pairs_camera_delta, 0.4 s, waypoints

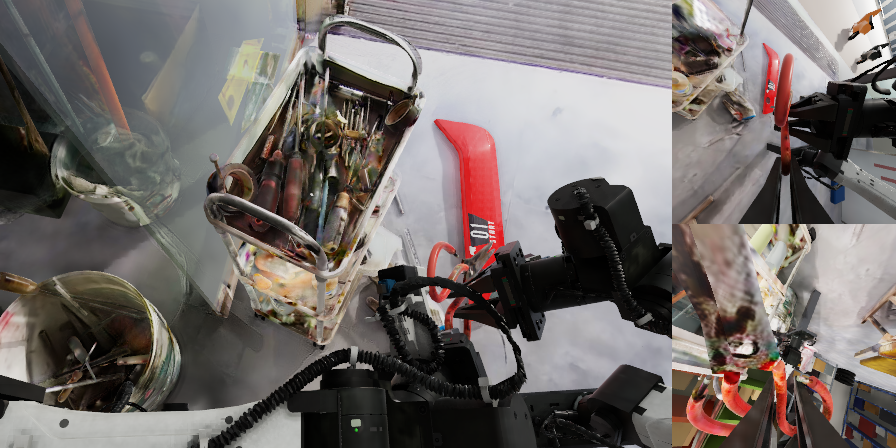R 148 97 583, -81 27 53, 34 94 4, 20. L 125 126 520, 45 -27 85, 82 -25 -51, 9. Camera 1044, 4 -41 -91

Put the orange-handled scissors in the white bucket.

R: position x=+38 y=-10 z=+15 rotation rx=+8.7 ry=-1.0 rz=-8.2 grip=-1 | L: position x=-21 y=+29 z=-3 rotation rx=-9.1 ry=-0.2 rz=+0.6 grip=-9
